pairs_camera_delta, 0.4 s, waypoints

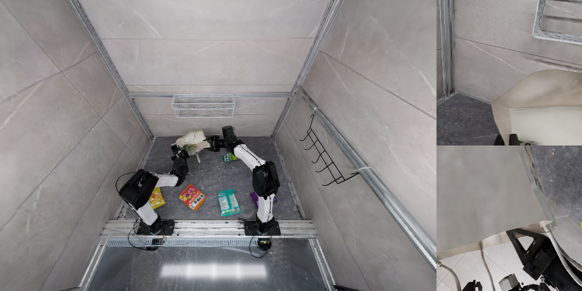R -84 -8 850, -90 4 43, 5 100 1, 43. L -270 13 878, -36 -75 55, 93 -36 11, 3. Camera 906, 0 -64 -77

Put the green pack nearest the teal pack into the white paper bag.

R: position x=+24 y=+5 z=-21 rotation rx=+0.4 ry=-0.8 rz=-0.8 grip=+1 | L: position x=+3 y=-1 z=-1 rotation rx=+0.3 ry=+0.4 rz=+0.2 grip=-3
